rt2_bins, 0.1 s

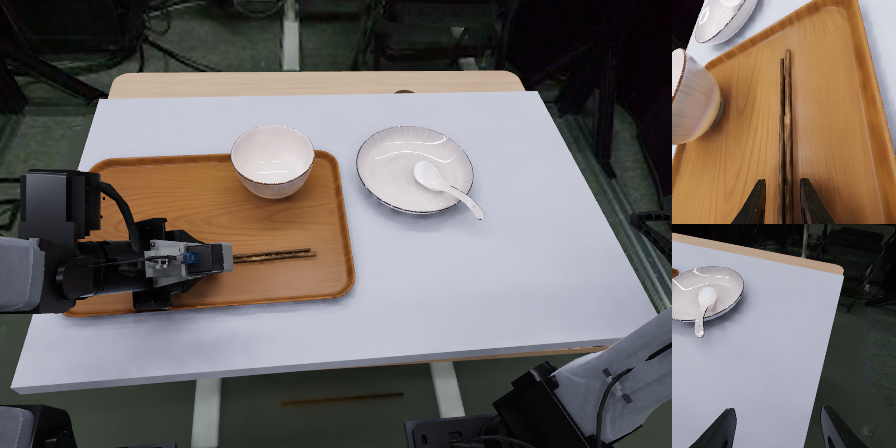R 227 -453 117, 79 32 -53, 37 -93 0, 60. L 251 98 24, 39 -70 -59, -85 -4 -52, 26. Camera -84 -6 550, 59 -10 -80, -10 -99 5

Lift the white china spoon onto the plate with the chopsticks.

0 128 128 128 128 128 128 89 126 130 135 128 129 128 184
